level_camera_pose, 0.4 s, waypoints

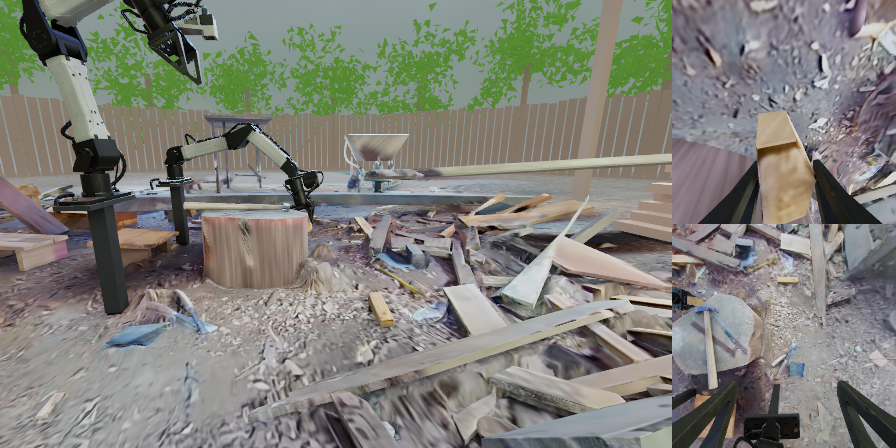R -345 -184 800, 47 88 3, 10 -2 -99, 94. L -131 297 1342, 24 97 -5, 95 -25 -17, 48. Camera 404, 0 22 98, 100 0 0
R414454450547588503510498401094 L467574585524597495595475483048

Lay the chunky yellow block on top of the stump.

L467571585523597495595476482005
